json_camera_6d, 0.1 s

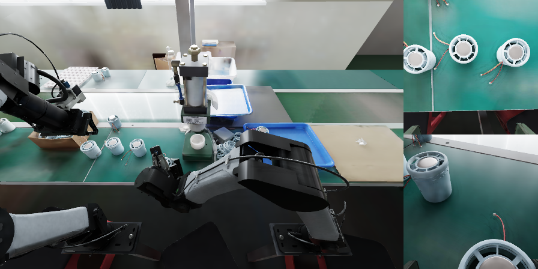R -158 118 583, -39 -31 87, 91 -30 30, 88. L -371 -10 476, 2 32 95, 100 0 -2, 75. Camera 565, 0 -67 -74
{"right": {"position": [-0.158, 0.118, 0.583], "rotation": [-0.167, -0.902, -0.398, 0.906, -0.300, 0.298], "gripper": 0.088}, "left": {"position": [-0.371, -0.010, 0.476], "rotation": [0.003, -0.947, 0.320, 1.000, -0.003, -0.018], "gripper": 0.075}}

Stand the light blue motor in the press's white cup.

{"right": {"position": [-0.140, 0.128, 0.593], "rotation": [-0.145, -0.820, -0.554, 0.943, -0.285, 0.174], "gripper": 0.088}, "left": {"position": [-0.371, -0.010, 0.476], "rotation": [0.003, -0.947, 0.321, 1.000, -0.003, -0.018], "gripper": 0.076}}
